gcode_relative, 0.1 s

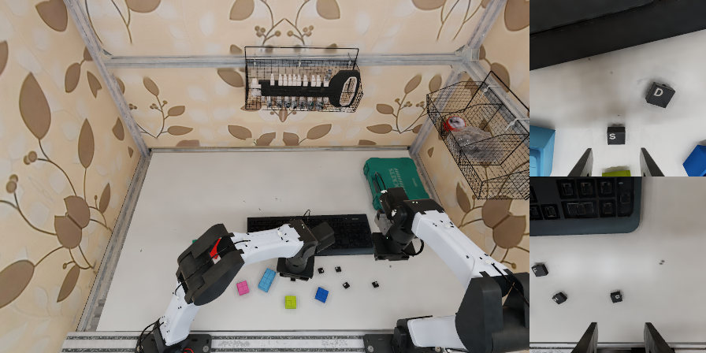R 220 -284 103, -1 1 -100, -1 -100 -1, 36. L 194 -27 34, 0 0 -100, -19 -98 1, 36. Camera -123 52 905, 63 1 -78, 0 -100 -1

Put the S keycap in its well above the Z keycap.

T1 G91 G1 X0.0 Y0.0 Z0.0 A0.0 B0.0 C0.0 S36.4
T2 G91 G1 X0.3 Y-0.2 Z-0.3 A0.0 B0.0 C0.0 S36.0
